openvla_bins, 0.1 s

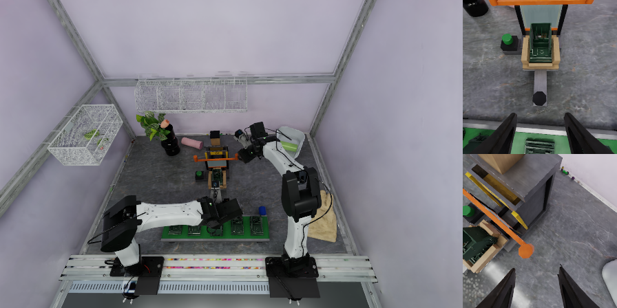R 58 3 941, -40 18 90, 73 -53 43, 50. L -65 211 835, -5 -9 99, 100 -3 4, 64. Camera 884, -2 -63 -77

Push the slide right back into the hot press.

125 132 134 126 128 127 137 126 128 134 128 126 128 110
